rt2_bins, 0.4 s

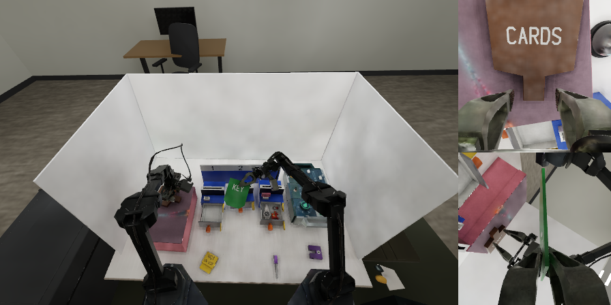R 376 19 283, -50 81 -30, -55 -4 83, 3. L 392 351 155, 0 0 -100, 97 -25 0, 52. Camera -123 36 1010, 69 4 -72, 3 -100 -3

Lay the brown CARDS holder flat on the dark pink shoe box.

0 128 128 128 128 128 128 255 128 129 120 128 126 126 57
